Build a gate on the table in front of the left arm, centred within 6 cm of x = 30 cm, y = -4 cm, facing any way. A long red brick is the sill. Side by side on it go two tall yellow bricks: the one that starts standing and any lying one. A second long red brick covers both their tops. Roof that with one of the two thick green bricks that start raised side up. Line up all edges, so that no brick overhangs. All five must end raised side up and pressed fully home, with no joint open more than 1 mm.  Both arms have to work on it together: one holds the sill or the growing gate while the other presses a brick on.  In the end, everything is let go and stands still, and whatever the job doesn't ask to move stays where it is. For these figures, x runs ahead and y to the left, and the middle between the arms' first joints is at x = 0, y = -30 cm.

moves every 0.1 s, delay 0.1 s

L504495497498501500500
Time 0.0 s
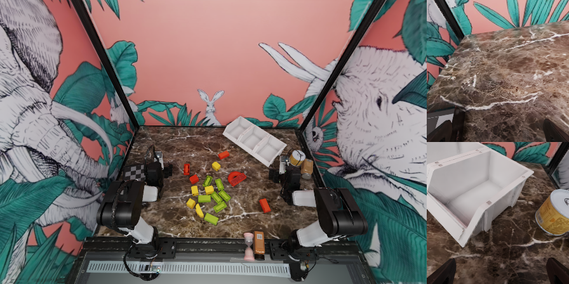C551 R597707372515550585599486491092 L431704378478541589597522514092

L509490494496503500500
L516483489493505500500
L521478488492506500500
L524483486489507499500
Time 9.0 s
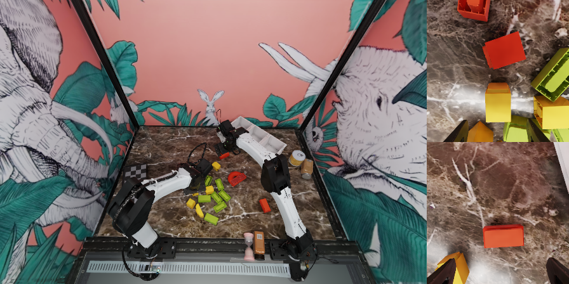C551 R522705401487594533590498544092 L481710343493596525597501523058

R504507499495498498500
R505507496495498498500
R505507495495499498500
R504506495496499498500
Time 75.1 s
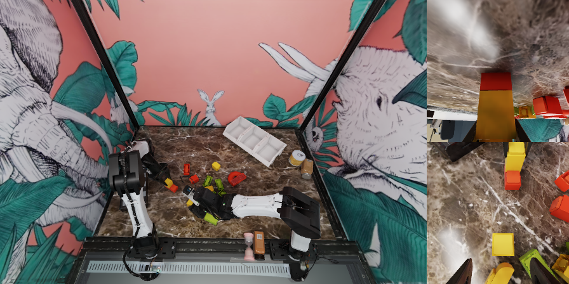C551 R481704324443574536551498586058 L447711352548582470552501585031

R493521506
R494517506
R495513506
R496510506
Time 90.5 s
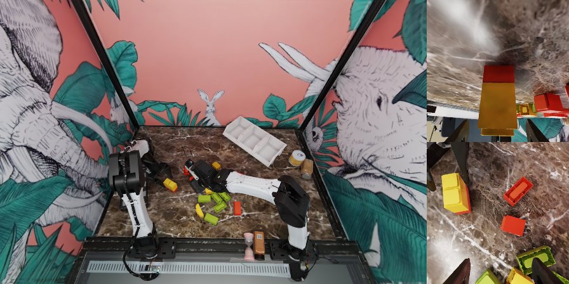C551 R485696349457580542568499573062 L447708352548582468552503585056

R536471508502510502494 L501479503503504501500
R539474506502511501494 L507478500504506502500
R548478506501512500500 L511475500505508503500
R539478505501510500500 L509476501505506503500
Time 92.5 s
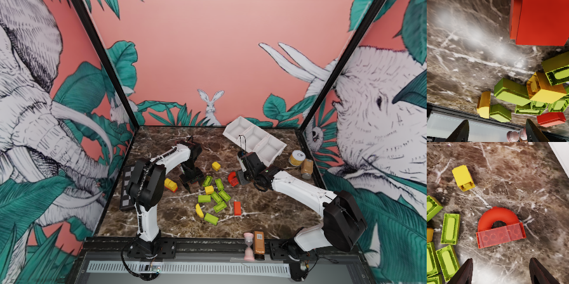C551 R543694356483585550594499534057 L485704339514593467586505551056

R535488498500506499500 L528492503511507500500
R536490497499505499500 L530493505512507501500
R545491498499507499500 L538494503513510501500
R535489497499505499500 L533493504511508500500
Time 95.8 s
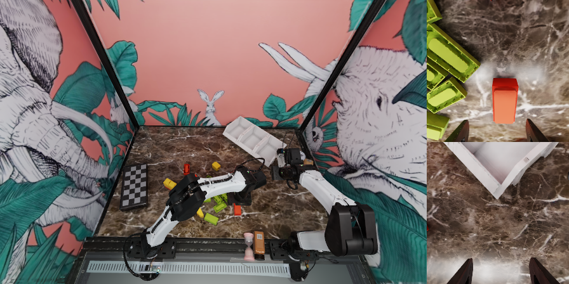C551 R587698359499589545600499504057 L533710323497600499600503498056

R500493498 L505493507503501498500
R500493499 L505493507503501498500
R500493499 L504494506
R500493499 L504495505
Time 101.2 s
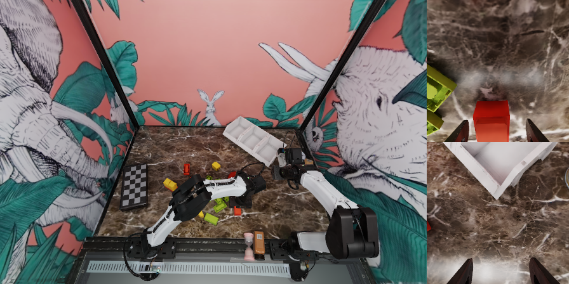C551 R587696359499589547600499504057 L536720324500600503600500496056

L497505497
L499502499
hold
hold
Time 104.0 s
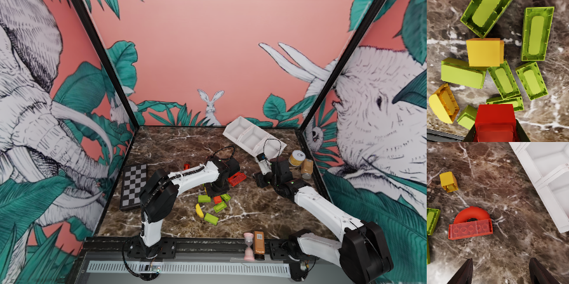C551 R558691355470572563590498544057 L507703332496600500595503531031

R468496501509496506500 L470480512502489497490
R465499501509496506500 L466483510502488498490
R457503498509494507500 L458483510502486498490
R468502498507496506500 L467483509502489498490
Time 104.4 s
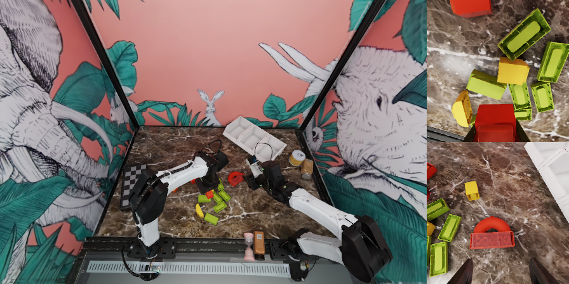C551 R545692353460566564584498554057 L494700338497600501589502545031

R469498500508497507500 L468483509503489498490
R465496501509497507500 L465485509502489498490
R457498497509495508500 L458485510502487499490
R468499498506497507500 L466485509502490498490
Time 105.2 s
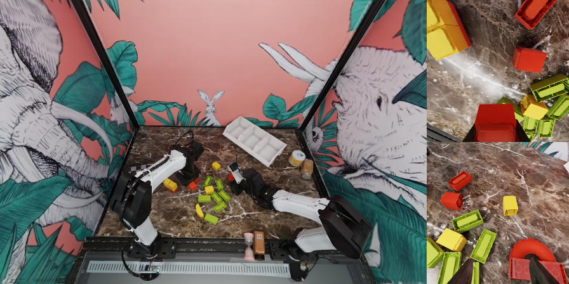C551 R525697351449558563577497564057 L475697346497600501575501566031

R465487502507498509500 L470488505503493499490
R460484503508498511500 L470490506503493499490
R451487500509495511500 L463490508503491499490
R464489499507497509500 L472490507503493499490
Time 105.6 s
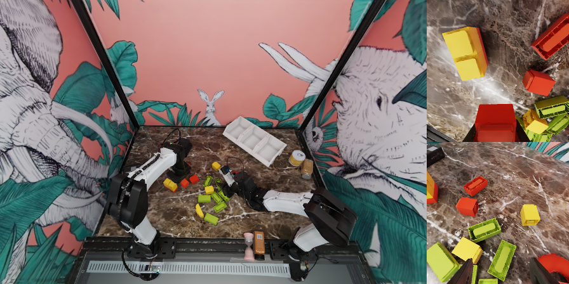C551 R514699350443554562572497569057 L464697349497600501567501574031

R465489500506497510500 L476493505503495499490
R461487501507497510500 L478495505503495499490
R452490499507496511500 L473498507503493499490
R464491497506497509500 L479497507504495499490
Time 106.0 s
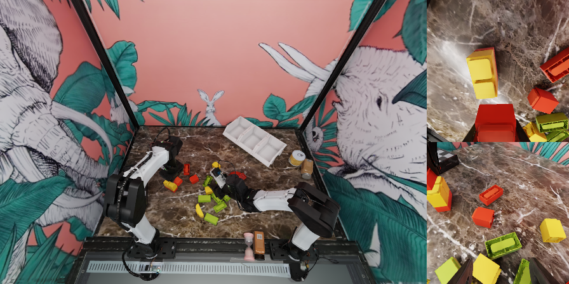C551 R500701349436549560567497574057 L455698351497600500558501581031

R465491497505497509500 L485500506504497499490
R463491498506497510500 L488503505503498499490
R453494497506496510500 L486506505503497499490
R465494496505497509500 L488503505503497499490
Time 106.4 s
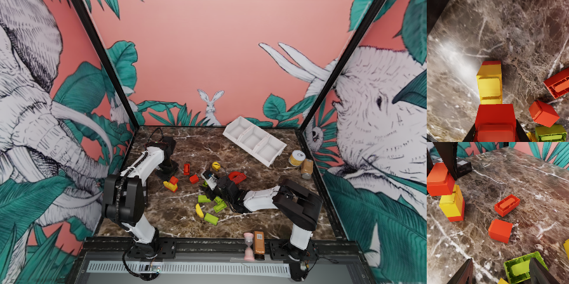C551 R491702348432544559564497577057 L451699352497600501555501584031

R466494496504497509500 L493505504503499499490
R464494496505497509500 L497506504
R459496495505496509500 L498508502502500499490
R459500492504495508500 L499506502
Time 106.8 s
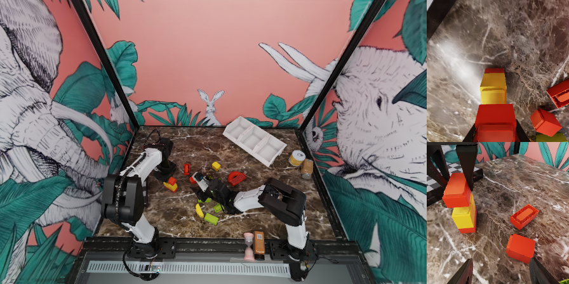C551 R478705347427539556560498580057 L449702352497600502553500585031

R464500493504495508500 L500504503
R471498495504496508500 L500503503
R475498495503497507500 L500501502
R478497494503497506500
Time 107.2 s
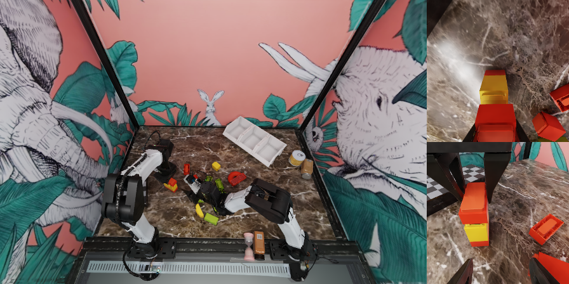C551 R470708347424535554558498582057 L449704352497600502553500585031

R479496493503497506500 L499498502
R482497493503497506500 L499498502
R485499493502497505500 L499498501
R487499494502497504500 L500498501
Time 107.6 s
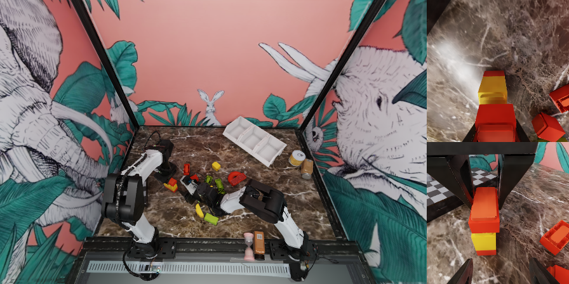C551 R465709347422533553556499583057 L449704352497600502553500585031

R487498494502497504500 L499498501
R487497493502497504500 L499498501
R488497493502497504500 L499498501
R490498493502498504500 L499498501
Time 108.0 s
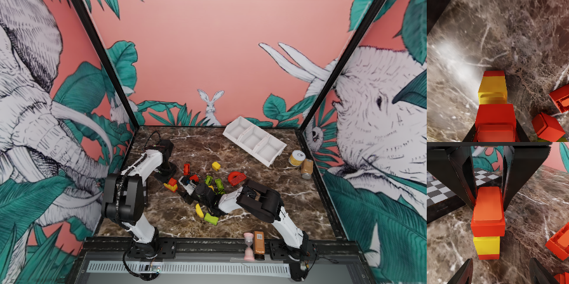C551 R463710347421532553555499583057 L449704352497600502553500585031

R490498493502498504500 L499498501
R492497493502498504500 L499498501
R493496494502498504500 L500498501
R494494494502498503500 L500498500
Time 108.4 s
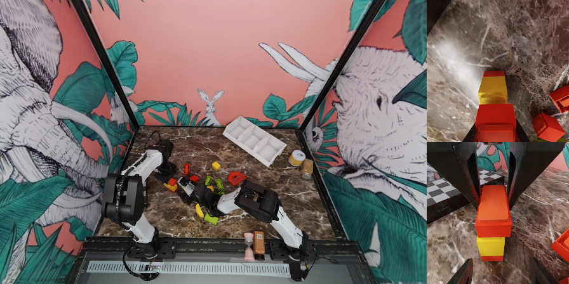C551 R462711346420531552554498584057 L448704352497600502552500585031

R494495495501498503500 L500498500
R495495495501499503500 L500498500
R495495494501499503500 L500498500
R495496495501499503500 L500498500
R495496495501499503500 L501498500
R495496494501499503500 L501498500
R496496495501499503500 L501498500
R496496495501499503500 L501498500
R495496494501499503500 L500498500
R495496495501499503500 L500498500
R496496495501499503500 L500498500
R492499496501499503500 L500498500
R488501497501498503500 L500498500
R484504498501498503500 L500498501
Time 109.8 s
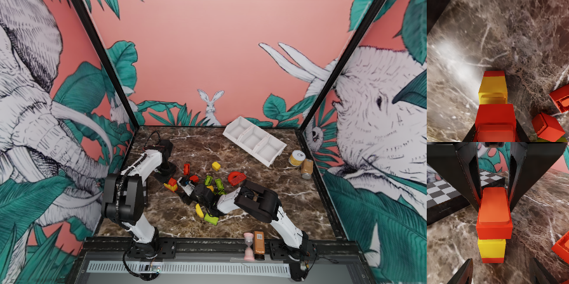C551 R461711347420530552554498584057 L448704352498600502552500585031

R483506498501498502500 L500498501
R486505497 L500498501
R488505496 L500498501
R490506495 L500498501
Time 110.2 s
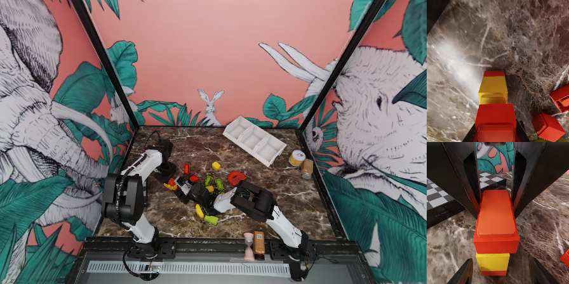C551 R457713348420529552554498584057 L448704352498600502552500585031

R490507496 L500498501
R491508496
R491508496
R492507495
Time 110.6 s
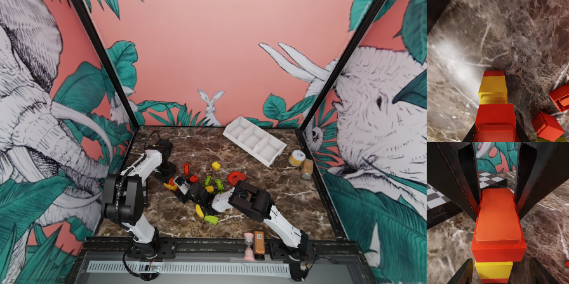C551 R455714349419529552554498584057 L448704352498600502552499585031

R493505495
R495504494
R495503494
R496503494
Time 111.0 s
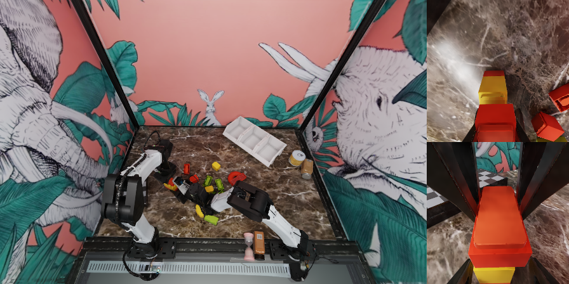C551 R454715350419529552554498584057 L448704352498600502552499585031

R496503494
R496503493
R496503494
R496503494
R497503494
R497503493
R497503493
R497503493
R497503493
R497503494
R497503494
R498501496
R498499498
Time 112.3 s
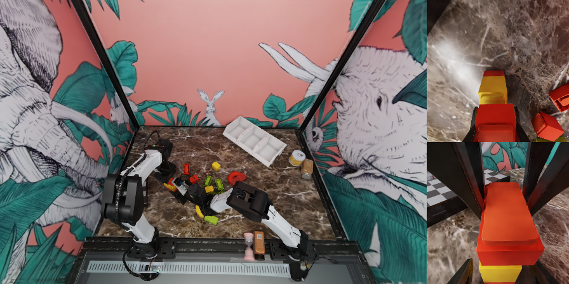C551 R453716349419529551553498585057 L448704352498600503552499585031

R499499498
R499499498
R499499499500500501460
R500499499500500500460
R500499499500500500464
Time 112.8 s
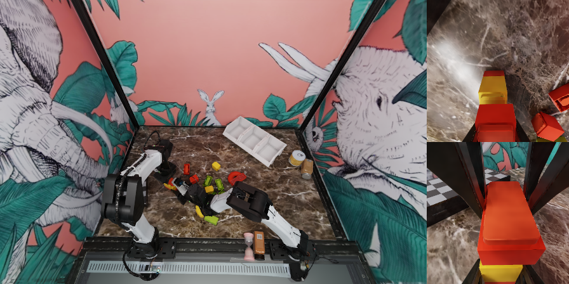C551 R453716349419529551553498585034 L448704352498600503552499585031

R500499499500500500471
R500499499500500500471
R500499499500500500471
L499502500500500501490
L498504500499499502490
L497506499498499502490
L496508499497499503490
L496508498497499503490
L496507499497499503490
L497507499497499503490
L497507499497499503490
L497508499497499503490
L497508499498499502490
L497507499498499502490
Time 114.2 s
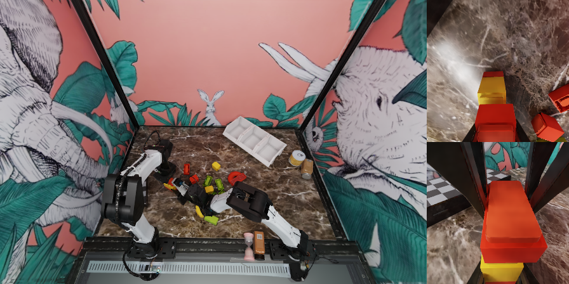C551 R453716348419529551553498585031 L448704353497600503552499585031

L497508499497499502490
L497508498497499502490
L497508498497499502490
L497508498497499502490
L497508498497499502490
L497508498497499502490
L497507498497499502490
L498505498
L499502499
hold
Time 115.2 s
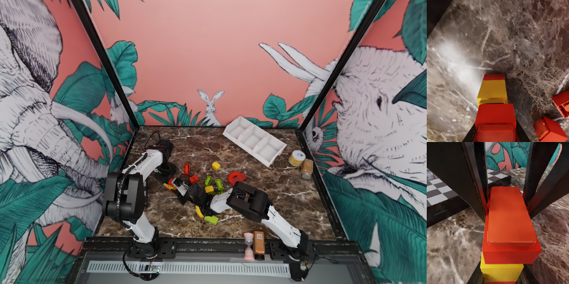C551 R453716348419529551553498585031 L448706353496600501552501585031

hold
hold
L498502497499499501490
R500499499 L498502496498498502490
L498502496498499502490
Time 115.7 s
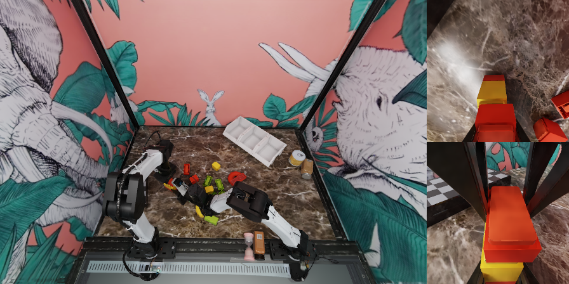C551 R453716348419529551553498585031 L448706353496600501552501585031

L499502496
L500502496
L500501496
L500501496
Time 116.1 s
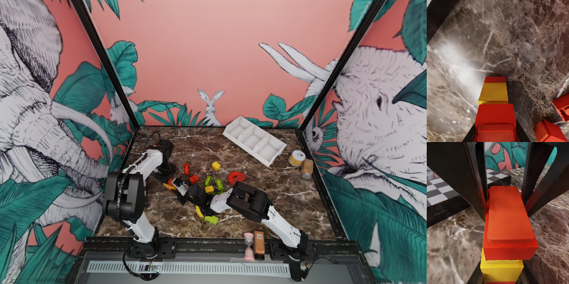C551 R453716348419529551553498585031 L447706353494600501551502586031

L501501496
L501501496
L501501496
L501501496
L501501496
L500501496
L500501497
L500501497
L500501498
L500501498
L500501498
L500501498
L500501498
L500501498
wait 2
L501501498499500499490
R500499499 L502501496498500498490
L502501497
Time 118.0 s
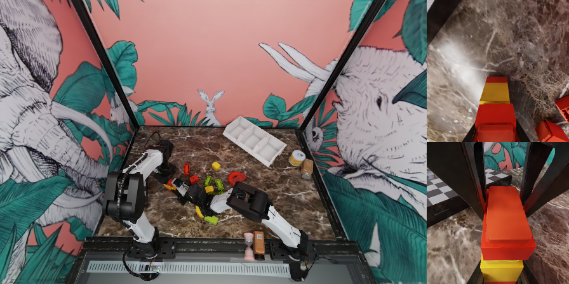C551 R453716348419530551553498585031 L447706352494600500551503586031

L502501497
L503501498
L503500499
L503500499
L503500499
L503500500
L503501500
L503500500
L502500500
L502500500
L502500500
L502500500
L502500500
hold
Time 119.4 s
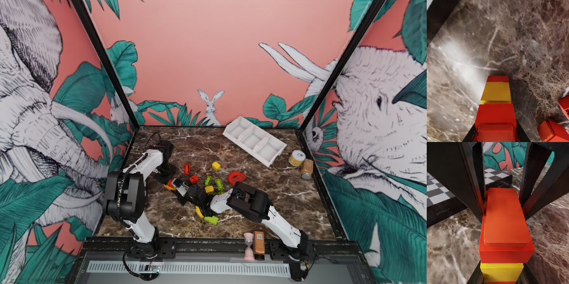C551 R453716348419530550552498585031 L447706351495600498551504586031

hold
hold
hold
hold
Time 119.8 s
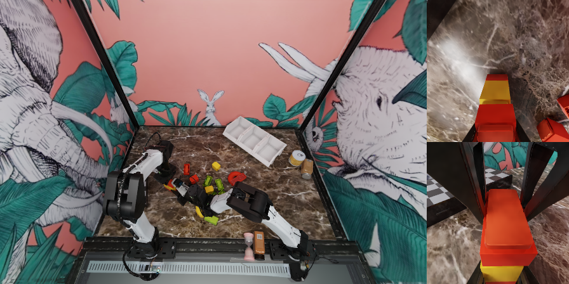C551 R453716348419530550552498585031 L448706351496600498551504586031

hold
L499500500
R500499499 L499500499500501501490
hold
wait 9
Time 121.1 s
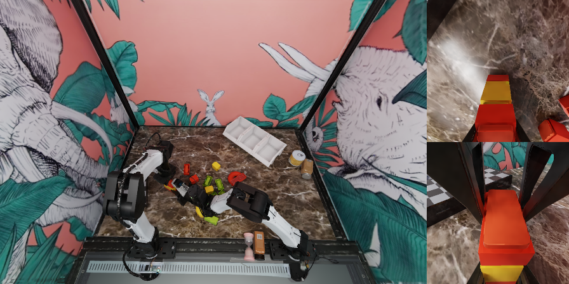C551 R453716347419530551553498585031 L447706351495600498551504586031

hold
L499501499499500501490
R500499500 L499504498498500501490
L499507498497500501490
L499510498496500501490
L499509498496499501490
L499511497495499501490
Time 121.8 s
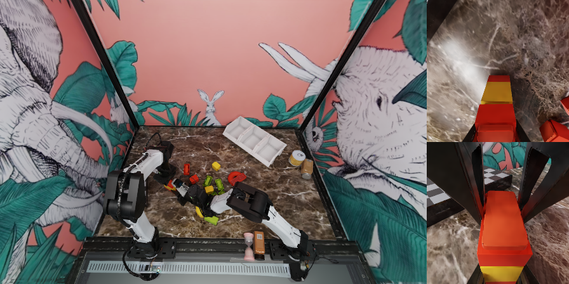C551 R453716347419530551553498585031 L447707351495600497552505586031

L499513496494499501490
L499512496494500501490
L499511496495500501490
L499511496495499501490
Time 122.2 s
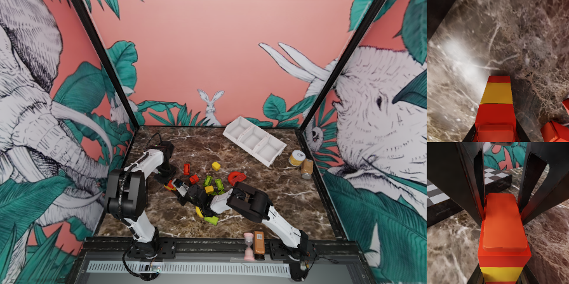C551 R453716347419530551553499585031 L447707351495600496552506585031

L498511496496499501490
L499511496496499501490
L499511496496500501490
L499511496496500501490
L498511496496499501490
L498511496496499501490
L499511496496499501490
L499511496496499501490
L499511496496500501490
L499511496496500501490
L499511496496499501490
L498514496498499499490
R500499499 L498516496500499497490
L499516496499500497490
L499516496
L499516496497499499490
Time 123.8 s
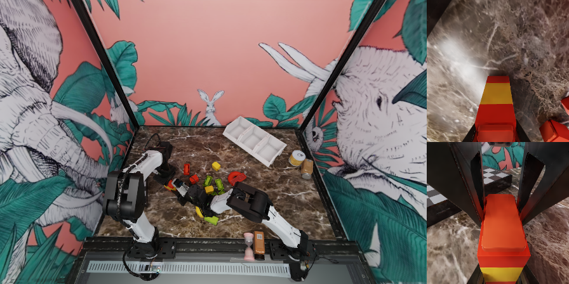C551 R453716347419530551553499585031 L447708351497600498552503585031

L499515495497499500490
L499515494496499500490
L499515494496499500490
L498515494496499500490
L498515494496499500490
L498515494496499500490
L498515494496499500490
L498515494496499500490
L498515494496499500490
L498515494496499500490
L498515494496499500490
L498515494496499500490
R500497500500500500533 L499508497498500500490
R500495500500500500533 L500500501500500500490
R500493500500500500527
R501498502
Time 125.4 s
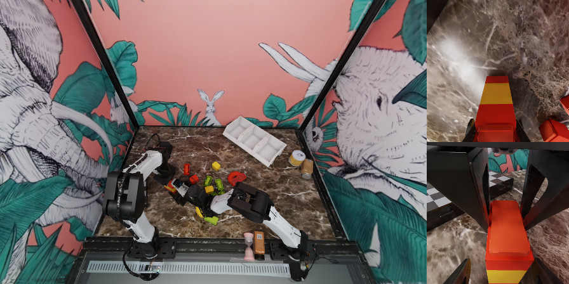C551 R452712346418527550552498586062 L448708351498600498552503585031

R503506504497501498500
R504510505497501497500
R508502502497501497500
R512491500496501497500
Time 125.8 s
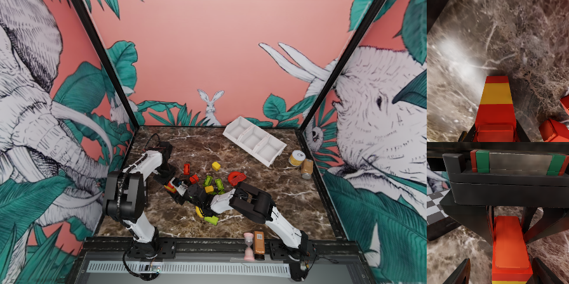C551 R452709346418526550552497586062 L448708351498600498552503585031

R518481498496502496500
R520475497496503496500
R527483503494507493500
R532495509492510490500
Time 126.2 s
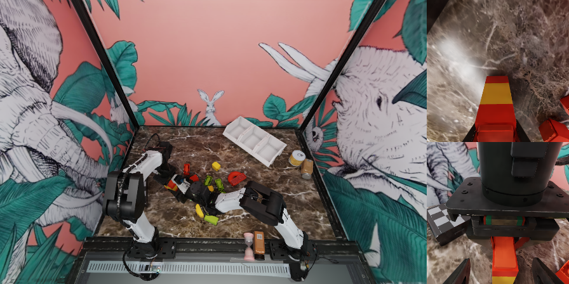C551 R457696344417525551552497585062 L448708351498600498552503585031

R537509521490513487493
R541517530488514486493
R540522534488514487500
R541524539488514487500
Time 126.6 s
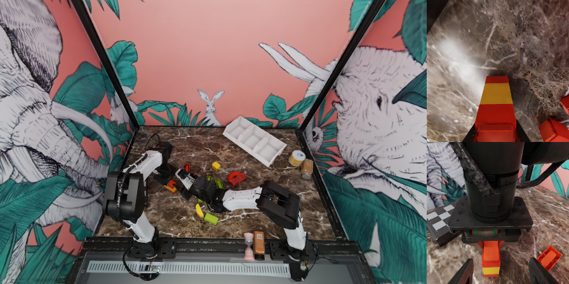C551 R466687348424531557559497581056 L448708351498600498552503585031

R540524539488513488500
R540523539488511489500
R529521529490509492500
R527517530491508494500
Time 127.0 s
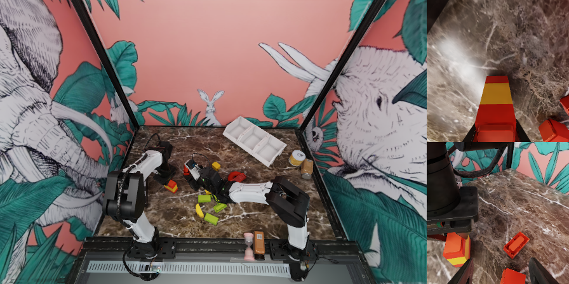C551 R478689359434541563567495574056 L448708351498600498552503585031

R526515531491507495500
R529512537490507495500
R532510543491508496500
R531511544492508496500
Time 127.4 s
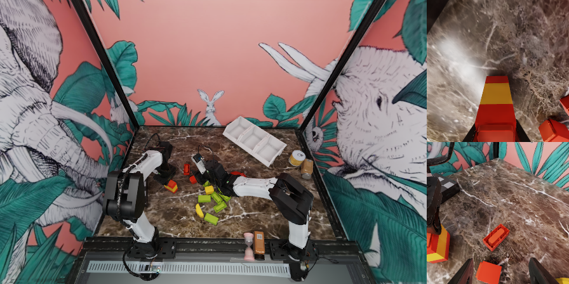C551 R486690368440546565572496569056 L448708351498600498552503585031

R526514535492506496500
R523519531492504496500
R521523528492504496500
R518526526492503496500
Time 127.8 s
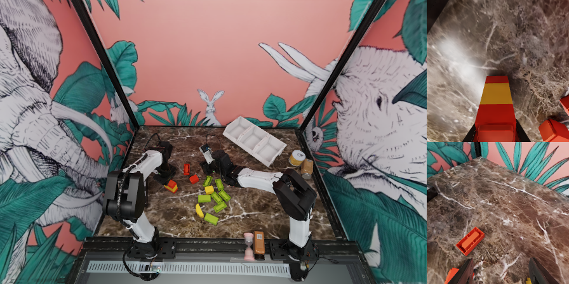C551 R492689376443548567575497566056 L448708351498600498552503585031

R516529523492503496500
R513532520492502495500
R512535518492502495500
R510536515492502495500
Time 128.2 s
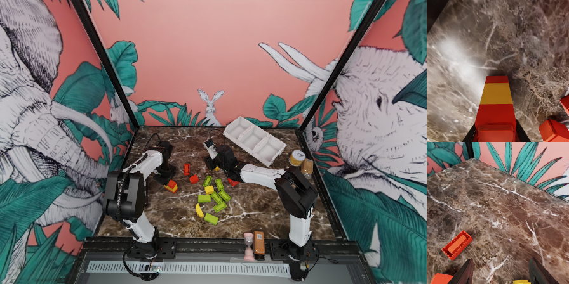C551 R497688382445548568577497564056 L448708351498600498552503585031

R510534513492502495500
R509531513492502496500
R509529514492503496500
R509529514492503496500
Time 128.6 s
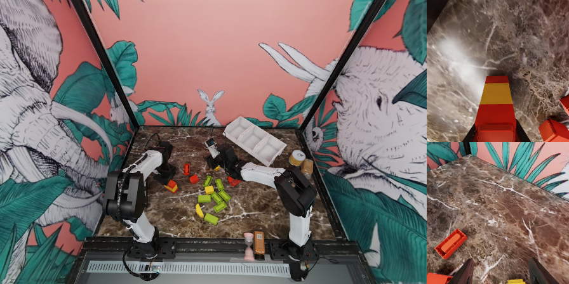C551 R499689384446550568577497564056 L448708351498600498552503585031

R510530513492503496500
R510531513492503496500
R509531511492502496500
R507531510492502496500
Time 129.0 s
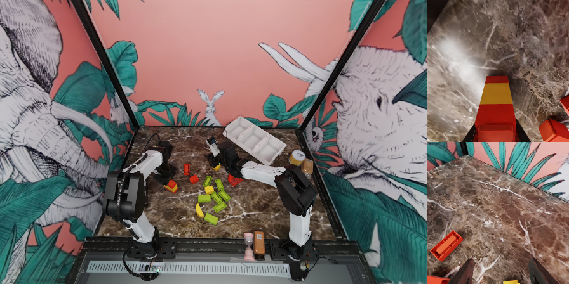C551 R500689386447550568578497563056 L448708351498600498552503585031

R505531508492502496500
R505531507493502496500
R505531507493502497500
R505531507493502497500
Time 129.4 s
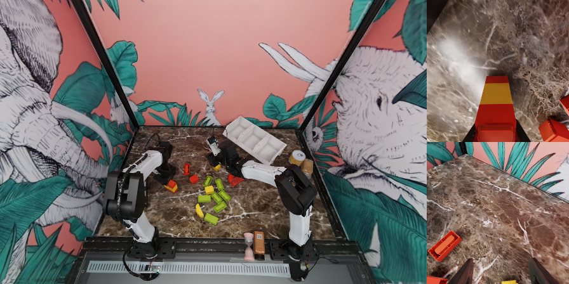C551 R500689386447551568578497563056 L448708351498600498552503585031

R505531507493502497500
R505531507493502497500
R505531507493502497500
R505527506493502497500
R504517504495501498500
R501506501
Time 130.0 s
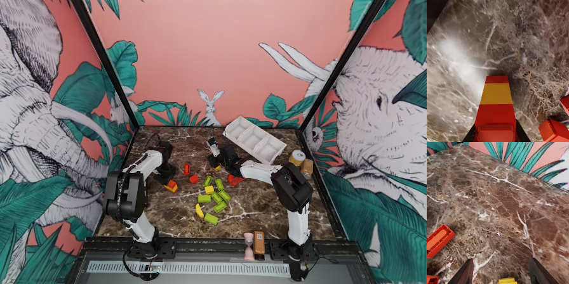C551 R502696388450556566578497562056 L448708351498600498552503585031

hold
hold
L500498499500500500527
L500495499500500500527
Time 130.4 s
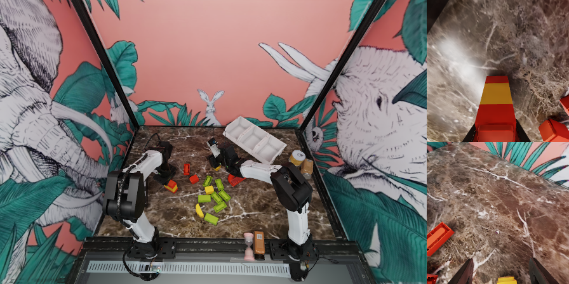C551 R502696388449556566578498562056 L448708351498600498552503585032

L500492500500500500523
L501487500
R500502500 L502483500
R500502500 L503482501
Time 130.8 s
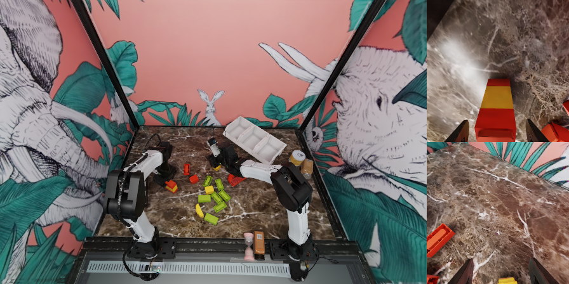C551 R502696388449556566578498562056 L447708351496600497552505585056

R500502500 L504472501
L504463501502500498500
L504455500502500498500
L504452498502500498500
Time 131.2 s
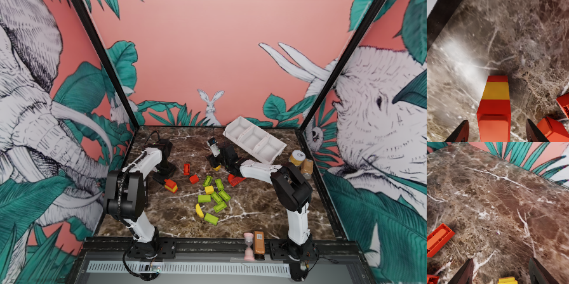C551 R502696388449556565578499562056 L447703352496600497552505585056

L503462494502503498500
L503472492502506498500
L503480492501521497500
L504483495501535497500
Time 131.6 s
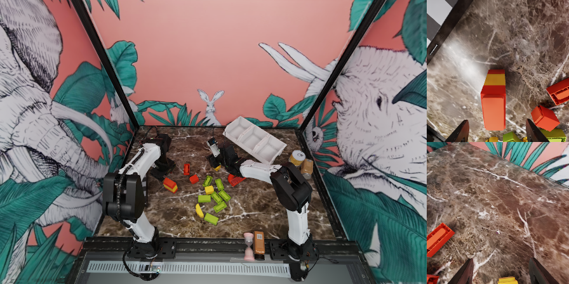C551 R502696388449556565578499562056 L446697352496600496556506582056

L504484497502554496500
L504484499503567496500
L505484500503577496500
L505484500503582495500
